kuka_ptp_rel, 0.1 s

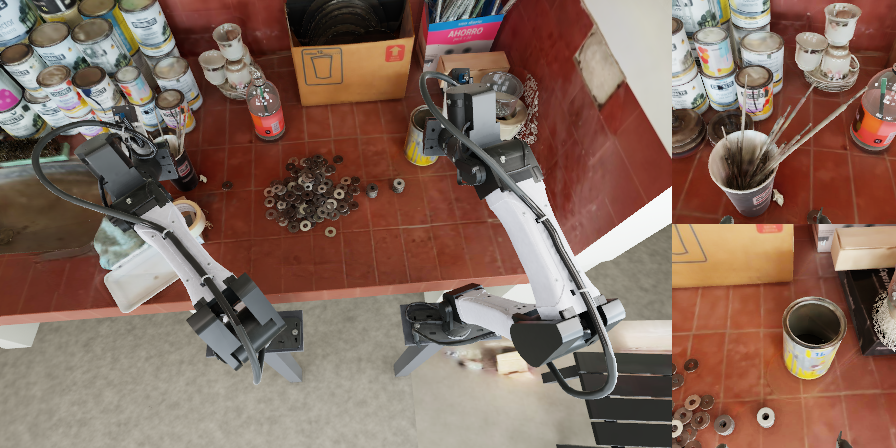R joints 16 62 77 -50 16 11, 312 -182 335, 83 -3 -55, -3 -100 0, 45. L joints 40 65 63 -24 31 14, 324 391 309, 92 10 -38, 11 -99 1, 35. Camera -198 44 902, 47 -1 -88, -5 -100 -2

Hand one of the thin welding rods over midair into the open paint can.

R: PTP_REL {A1 0.21, A2 -0.03, A3 -0.23, A4 0.00, A5 0.29, A6 0.00}
R: GRIP(43.6)
L: PTP_REL {A1 -0.02, A2 -0.05, A3 -0.23, A4 0.02, A5 0.11, A6 -0.12}
L: GRIP(34.2)
